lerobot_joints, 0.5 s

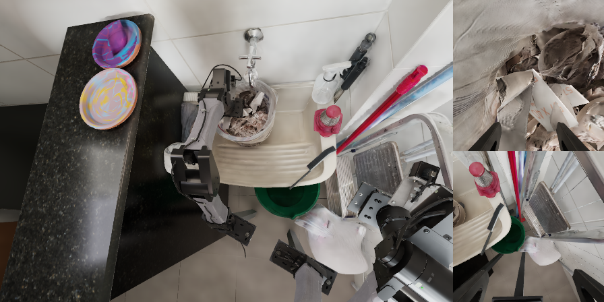R joints -13 76 99 -85 -4 -12, 269 -192 511, 47 -1 -88, 1 -100 1, 92. L joints 23 112 88 -50 2 3, 397 315 277, 24 8 -97, 33 -95 0, 59. Camera 156 3 1080, 10 31 -95, 46 -86 -23
{"right_j1.pos": -12.7, "right_j2.pos": 75.7, "right_j3.pos": 99.1, "right_j4.pos": -85.4, "right_j5.pos": -4.5, "right_j6.pos": -11.8, "right_grip.pos": 100, "left_j1.pos": 22.6, "left_j2.pos": 112.2, "left_j3.pos": 87.5, "left_j4.pos": -50.1, "left_j5.pos": 1.5, "left_j6.pos": 3.2, "left_grip.pos": 64}

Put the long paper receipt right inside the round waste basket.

{"right_j1.pos": -12.7, "right_j2.pos": 75.7, "right_j3.pos": 99.1, "right_j4.pos": -85.4, "right_j5.pos": -4.5, "right_j6.pos": -11.8, "right_grip.pos": 100, "left_j1.pos": 22.2, "left_j2.pos": 110.6, "left_j3.pos": 92.4, "left_j4.pos": -61.0, "left_j5.pos": 4.8, "left_j6.pos": 26.1, "left_grip.pos": 65}
